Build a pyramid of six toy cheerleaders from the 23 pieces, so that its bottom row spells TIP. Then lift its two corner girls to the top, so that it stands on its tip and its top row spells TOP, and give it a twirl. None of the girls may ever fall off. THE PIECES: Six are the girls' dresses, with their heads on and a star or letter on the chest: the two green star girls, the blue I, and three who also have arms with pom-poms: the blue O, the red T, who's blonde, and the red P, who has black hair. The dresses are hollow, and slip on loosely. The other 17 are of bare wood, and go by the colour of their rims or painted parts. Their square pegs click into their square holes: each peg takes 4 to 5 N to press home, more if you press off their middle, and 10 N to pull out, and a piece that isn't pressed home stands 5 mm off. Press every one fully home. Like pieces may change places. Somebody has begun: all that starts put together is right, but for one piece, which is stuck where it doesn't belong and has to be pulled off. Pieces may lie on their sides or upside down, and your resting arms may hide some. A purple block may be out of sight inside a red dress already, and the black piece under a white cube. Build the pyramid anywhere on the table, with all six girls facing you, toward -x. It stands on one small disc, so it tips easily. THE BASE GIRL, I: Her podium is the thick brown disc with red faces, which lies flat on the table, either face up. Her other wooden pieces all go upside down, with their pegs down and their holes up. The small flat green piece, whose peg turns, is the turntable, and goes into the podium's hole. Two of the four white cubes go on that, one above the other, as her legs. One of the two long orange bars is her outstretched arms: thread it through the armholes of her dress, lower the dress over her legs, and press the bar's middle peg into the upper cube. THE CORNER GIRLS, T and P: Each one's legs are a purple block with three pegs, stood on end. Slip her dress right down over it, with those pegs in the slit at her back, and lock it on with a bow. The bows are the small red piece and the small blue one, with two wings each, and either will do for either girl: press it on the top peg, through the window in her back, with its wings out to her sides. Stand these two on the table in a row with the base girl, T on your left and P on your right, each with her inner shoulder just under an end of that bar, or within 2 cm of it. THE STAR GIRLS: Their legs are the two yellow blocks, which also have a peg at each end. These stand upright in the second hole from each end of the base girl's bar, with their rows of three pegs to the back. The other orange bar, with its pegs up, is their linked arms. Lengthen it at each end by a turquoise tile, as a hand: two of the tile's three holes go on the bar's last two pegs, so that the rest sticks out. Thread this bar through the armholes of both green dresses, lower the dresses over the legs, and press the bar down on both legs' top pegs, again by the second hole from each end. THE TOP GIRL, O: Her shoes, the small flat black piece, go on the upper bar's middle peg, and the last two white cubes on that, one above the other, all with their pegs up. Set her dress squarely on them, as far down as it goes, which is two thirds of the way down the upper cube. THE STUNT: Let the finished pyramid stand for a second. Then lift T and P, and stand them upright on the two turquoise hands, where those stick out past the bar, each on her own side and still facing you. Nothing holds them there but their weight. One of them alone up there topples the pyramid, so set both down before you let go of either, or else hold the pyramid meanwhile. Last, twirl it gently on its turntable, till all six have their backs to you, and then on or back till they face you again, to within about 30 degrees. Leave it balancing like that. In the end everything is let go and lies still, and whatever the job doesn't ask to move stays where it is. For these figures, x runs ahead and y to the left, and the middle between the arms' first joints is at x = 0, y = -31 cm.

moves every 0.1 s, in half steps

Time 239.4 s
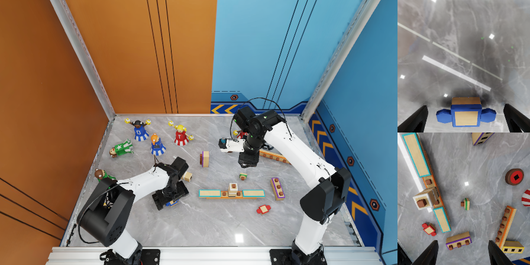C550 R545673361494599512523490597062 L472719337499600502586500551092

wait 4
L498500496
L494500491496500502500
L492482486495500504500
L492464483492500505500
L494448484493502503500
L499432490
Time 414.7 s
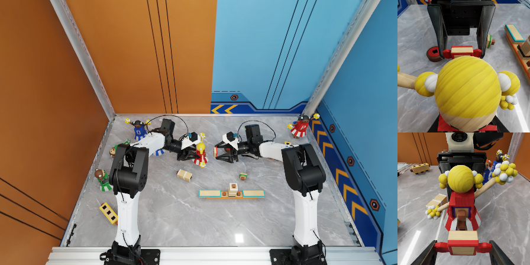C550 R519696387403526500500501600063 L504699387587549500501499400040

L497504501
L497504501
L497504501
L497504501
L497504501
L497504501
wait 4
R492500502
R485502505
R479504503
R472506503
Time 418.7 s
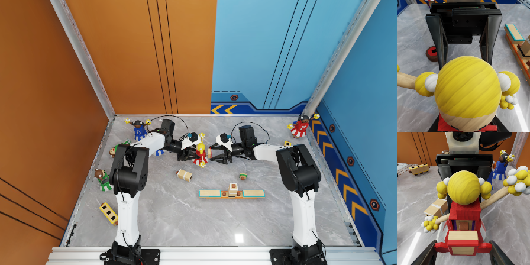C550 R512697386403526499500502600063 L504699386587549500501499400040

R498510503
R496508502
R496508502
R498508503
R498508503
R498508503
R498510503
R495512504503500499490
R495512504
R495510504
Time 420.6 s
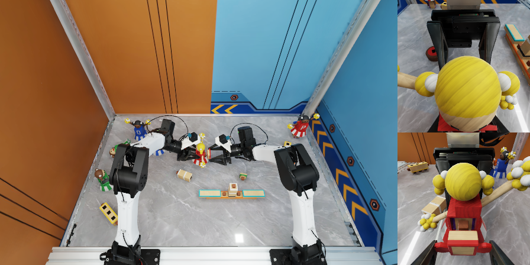C550 R511699386404527499500501600063 L504699386587549500501499400040

hold
hold
hold
R500496500
R500494500
R500494500
R500494500
R500496500
R500496500
R501496498
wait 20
R500494500
R500494500
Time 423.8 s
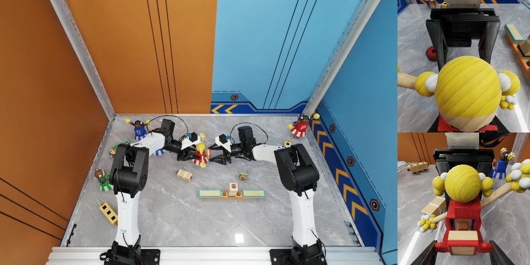C550 R511698386404526499500501600063 L504699386587549500501499400040

R500496500
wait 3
R496498500
R492498502
R490498501
R487496501
R487496501
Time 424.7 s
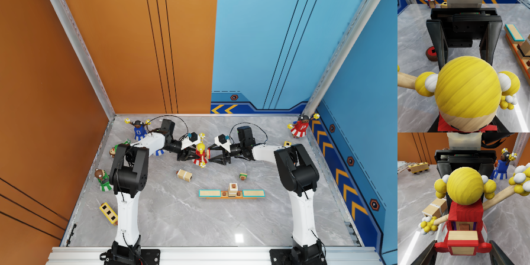C550 R511698386404527499499501600063 L504699386587549500501499400040

R486496503
R486496503
R485496502502498501490
R486496500
R486496500
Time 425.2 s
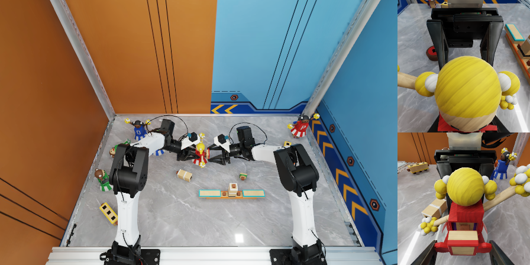C550 R510698385404527499499501600063 L503699387587549500501498400040

R487496501
R491496504
R491496504
R491496504
R491496504
R491496504
R491498504
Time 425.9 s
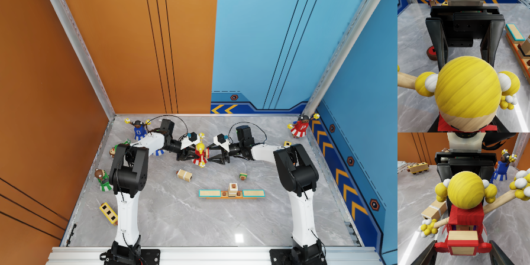C550 R509697386404527499499500600063 L503699387587549500501498400040

R493502500
R494506498
R497506498
R497506498
R497508498
R497506498
R497506498
R497506498
R497506498
R495506497
R497506498
R497506498
R497506498
R497506498
R497506498
R497506498
R497508498
R497510501
R497512501498500499490
R499514502
R500516500
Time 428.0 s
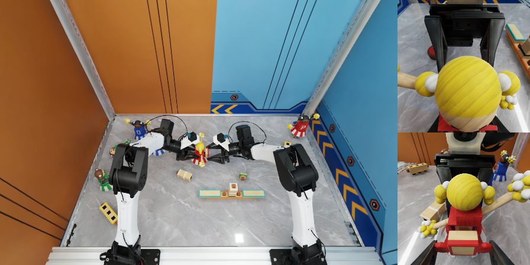C550 R509697386404526499499500600063 L503699387587549501502498400040

R500518500
R499520502
R499522502
R500520500
R501516498
R501514498
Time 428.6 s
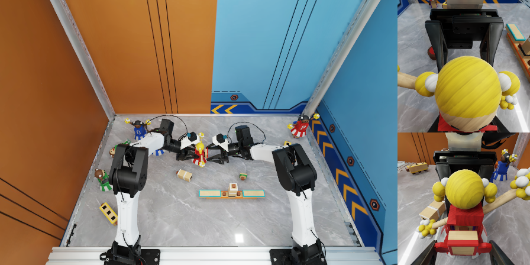C550 R508698386404526499499500600063 L503699387587549501502499400040

R504512500
R506512502
R508512503
R508512503
R506512502
R508512503
R506512502
R508512503
R508512503
R508512503
R506512502
R508512503
R506512502
R506512502
R506512502
R506512502
R506512502
R506512502
R507512500
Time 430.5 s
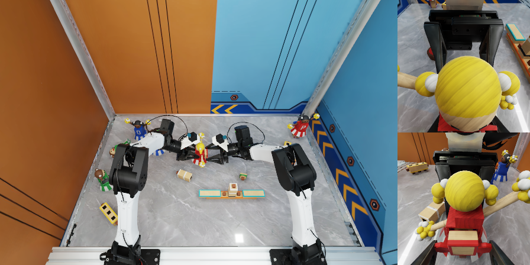C550 R508698386403526499498499600063 L503699387587549501501499400040

R507512500
R507512500
R507512500495502497490
R507512500495502497490
R507512500495502497490
R494504494498500499490 L512494496501504498490
R484496488500496500490 L523490491500508496490
R484496488 L523490491500508496490
R476492485502494501490 L531486489502510494490
R470488481503492502490 L537482486503512492490
R466484478505490503490 L541480484504514490490
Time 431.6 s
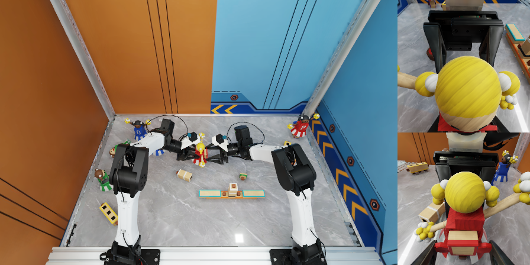C550 R508698386403526498498499600063 L503699387587549500501498400040

R466482478505490503490 L543480485504514490490
R461480475505490503490 L547478482505514489490
R457476475507488504490 L551476480506516487490
R453474473508486505490 L556474479506516487490
R450472471508486505490 L559472478507518485490
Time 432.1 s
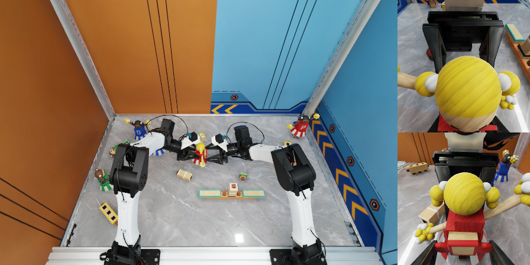C550 R507698386403526498498499600063 L503699387587549500501498400040

R451470469510486506490 L560472477507518485490
R453470470510486506490 L559472478507518485490
R453470470510486506490 L559472478507518485490
R453470470510486506490 L559472478507518485490
R453470470510486506490 L559472478507518485490
R453470470510486506490 L559472478507518485490
R453470470510484506490 L559472478507518485490
R453472470510484506490 L559472478507518485490
R453470470510484506490 L559472478507518485490
R453470470510486506490 L557472477507518485490
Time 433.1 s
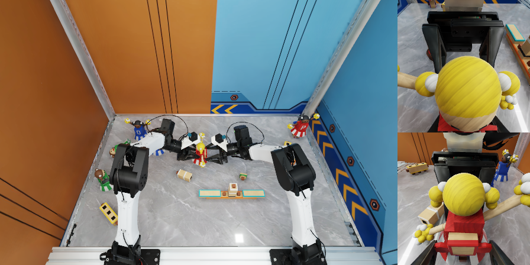C550 R507698386404526498498500600063 L503699387587549500501498400040

R454470468510484506490 L559472478507518485490
R463476476508488505490 L547476482506514490490
R471480482507490504490 L537480486505512492490
R476484485507492504490 L530484491504510493490
R476484485505492503490 L530484491504510493490
R481486488505494503490 L524486492504508493490
R485490490505496503490 L520488494503506495490
R490492494503498502490 L514490497502504497490
R493494496 L510492499
R498496499503500499490 L504494500501502498490
R500498500 L502496501
R500498500 L502496501
L502496501
L502496501
L502496501
L503496502
L502496501
L502496501
L502496501
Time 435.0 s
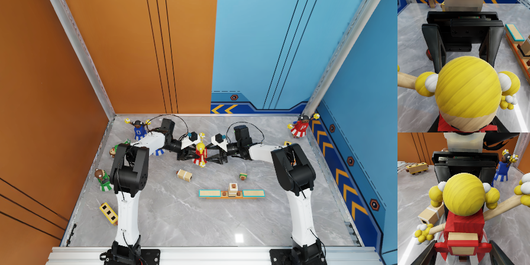C550 R507698387404526498498500600063 L503699387587549499500498400040

L502496501
L502496501
L502496501
L502496501
L502496501
L502496501
L502496501
L502496501
L502496501
L502496501
L502496501
L502496501
L502496501
L502496501
L502496501
L502496501
L502496501
R506494506500502500490 L496500502500498500490
R511490509499504502490 L492502505499496502490
R515486514 L488504507
R515486514 L490504505
R516484515499506502490 L490506505498496503490
R518482516499506502490 L485508505497494505490
R521478518498508503490 L482510505497492505490
R525476521498508503490 L479512508496492507490
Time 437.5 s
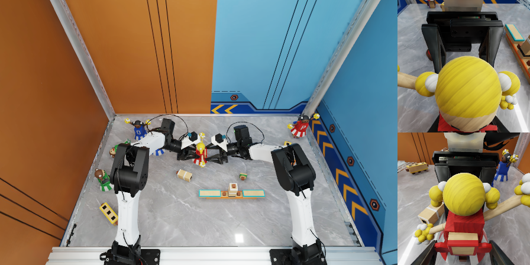C550 R507698387404527499498499600063 L503699387587549499500498400040

R525476521498508503490 L479512508497492508490
R523476520498508503490 L478512505496492507490
R523476520498508503490 L478512505496492507490
R523476520498508503490 L478512505496492507490
R523476520498508503490 L478512505496492507490
R523476520498508503490 L478512505496492507490
R521478518498506503490 L478512505496492507490
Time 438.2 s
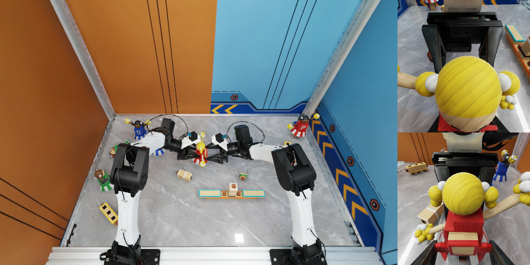C550 R508698387404527499499499600063 L504699387588548500500499400040

R520480517498506503490 L477514502495492508490
R519482515 L477516502494492510490
R517484514 L477516502494492510490
R512486510 L483514501495494508490
R509486508499502502490 L488510500497496505490
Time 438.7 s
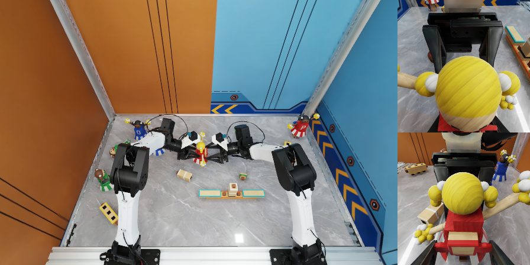C550 R508697387404526499499500600063 L504699388588548500500499400040

R506488506 L491508499497496505490
R503490502502500501490 L497506498498498503490
R498492499 L501502498499500502490
R495492497502498501490 L505500496500502500490
R495492497 L505500496
R497492498 L504500498
R497492498 L504500498
R497492498 L504500498
R495492497 L505500496
R495492497 L504500498
R495492497 L505500496
R497492498 L505500496
R495492497 L503500495
R497492498 L503500495
R497494498 L503500495
R497492498 L502500497
R497492498 L503500495
R495492497 L503500495
R497492498 L502500497
R495494497 L502500497
R495492497 L502500497
R497492498 L502500497
R497492498 L503500495
R497494498 L502500497
R497494498 L502500497
R495494497 L502500497
R497494498 L502500497
R497494498 L502502497
R495494497 L502502497
R494496494500498500531 L502502497
R491498492500496500531 L504500498
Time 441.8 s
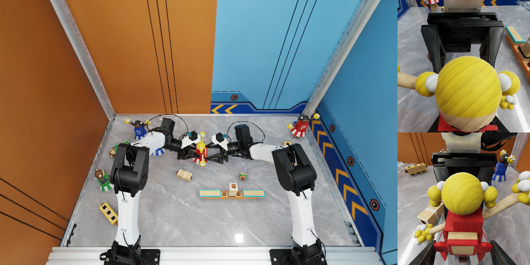C550 R508697387404527500500500600066 L504699388588548500500499400040

R493500488500496500527 L504502498
R492504486497494501500
R506500483497494501500 L503498502
R522498481496492500500 L503498502
R531494482496492500500 L503498502
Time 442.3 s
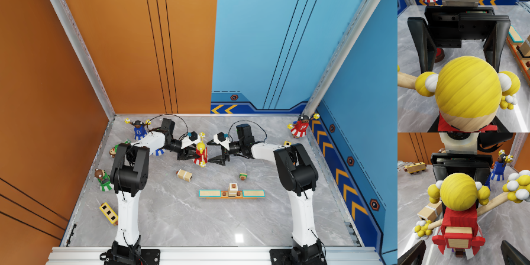C550 R511697388404527501500499600093 L504699387588548499500498400040

R528494478494492501500 L503498502
R519496474494490501500 L503496502
R509498475496490502500 L503498502
R506498475495490504500 L503496502
R506498480495492504500 L503496502
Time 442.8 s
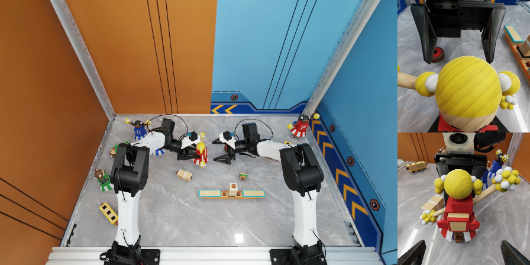C550 R516695389404528501501498600093 L504699387588548499500498400040

R506494483495494504500 L503496502
R505494484495494504500 L502498504
R500494481495492504500 L502498504
R495498478495492504500 L502496504
R492500479495492504500 L503498502
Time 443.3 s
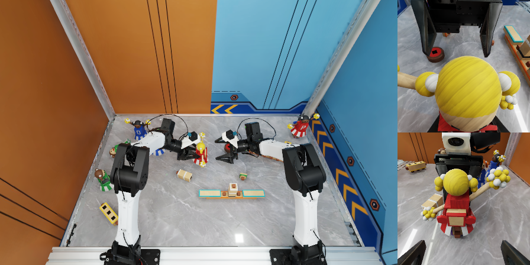C550 R519694389404528502502498600093 L504699387588548499500498400040

R490500479495492504500 L503496502
R490500479495492504500 L502496504
R490502479495492504500 L502496504
R490502479495492504500 L502496504
R490502479495492504500 L503496502
R490502479495492504500 L502498504
R490502479495492504500 L502496504
R491502480496492502500 L501498503
R492504486496494502500 L502496504
